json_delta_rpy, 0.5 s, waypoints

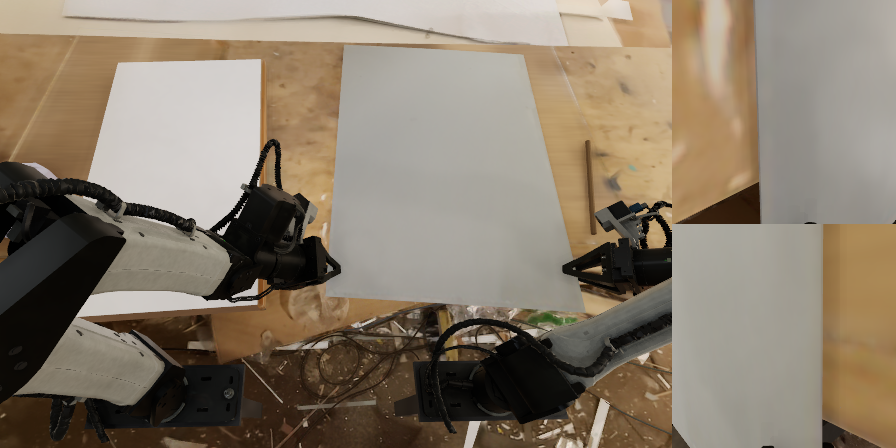R 184 -417 6, 21 71 -68, -7 -68 -73, 19. L 191 -3 7, 16 -67 -73, -6 -74 67, 17. Camera -41 4 618, 46 -3 -89, -2 -100 2

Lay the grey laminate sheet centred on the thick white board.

{"right": {"position": {"x": 5.0, "y": -0.1, "z": 35.0}, "rotation": {"roll": -1.0, "pitch": -6.5, "yaw": 0.2}, "grip": 0.00}, "left": {"position": {"x": 10.0, "y": -0.2, "z": 40.0}, "rotation": {"roll": -2.1, "pitch": -8.1, "yaw": -0.4}, "grip": 0.00}}
